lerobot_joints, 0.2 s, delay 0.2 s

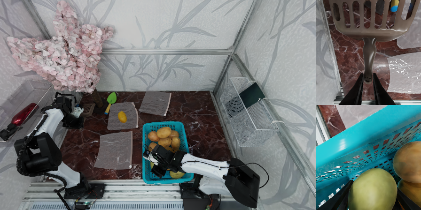R joints 59 68 30 -26 -5 -4, 121 -74 48, 15 42 -89, 91 -42 -4, 73. L joints 17 95 76 -59 3 18, 331 397 124, 21 1 -98, -2 -100 -1, 19. Camera -121 -78 894, 63 -1 -78, 0 -100 1
{"right_j1.pos": 59.2, "right_j2.pos": 68.2, "right_j3.pos": 30.1, "right_j4.pos": -25.9, "right_j5.pos": -5.0, "right_j6.pos": -4.5, "right_grip.pos": 78, "left_j1.pos": 17.1, "left_j2.pos": 95.2, "left_j3.pos": 75.6, "left_j4.pos": -58.8, "left_j5.pos": 3.0, "left_j6.pos": 18.2, "left_grip.pos": 20}

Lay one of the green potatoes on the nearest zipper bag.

{"right_j1.pos": 58.6, "right_j2.pos": 64.9, "right_j3.pos": 54.3, "right_j4.pos": -52.6, "right_j5.pos": -5.2, "right_j6.pos": -5.2, "right_grip.pos": 72, "left_j1.pos": 17.1, "left_j2.pos": 95.2, "left_j3.pos": 75.6, "left_j4.pos": -58.8, "left_j5.pos": 3.0, "left_j6.pos": 18.2, "left_grip.pos": 15}
